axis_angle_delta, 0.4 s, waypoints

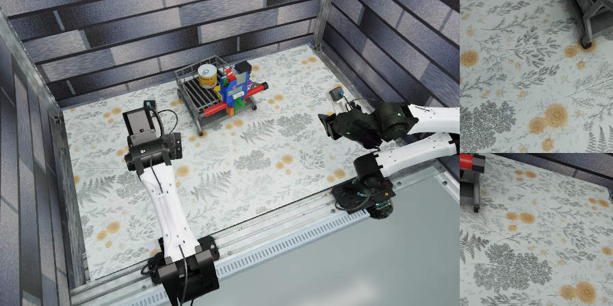R 183 -238 217, 92 -3 -39, 8 -96 26, 59. L 238 273 245, 68 -18 -71, -28 -96 -2, 86. Camera -344 303 955, 55 -22 -81, -38 -92 0

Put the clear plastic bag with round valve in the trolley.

right rotation: -0.53 -0.49 -0.69 0.1; gripper: 6.0
left position: -3.8 0.6 -2.0; rotation: -0.29 0.93 -0.23 4.0; gripper: 8.6
